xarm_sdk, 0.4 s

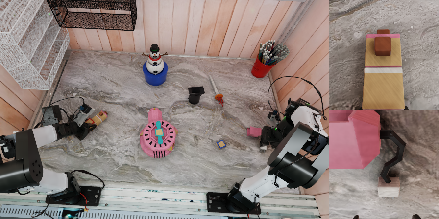R 225 -462 55, -9 4 -99, -12 -99 -3, 47. L 297 300 22, 56 -45 -69, -62 -79 1, 31. Camera -91 -30 853, 50 1 -86, 4 -100 2
right.set_servo_cartesian([224.6, -462.0, 55.3, -178.3, 5.7, -6.6])
right.set_gripper_position(438)
left.set_servo_cartesian([297.1, 300.0, 22.5, 179.2, -46.0, -37.6])
left.set_gripper_position(288)

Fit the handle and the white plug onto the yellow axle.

right.set_servo_cartesian([229.2, -464.7, 18.2, -178.6, 3.6, -6.7])
right.set_gripper_position(439)
left.set_servo_cartesian([297.1, 300.0, 22.5, 179.2, -45.9, -37.6])
left.set_gripper_position(170)
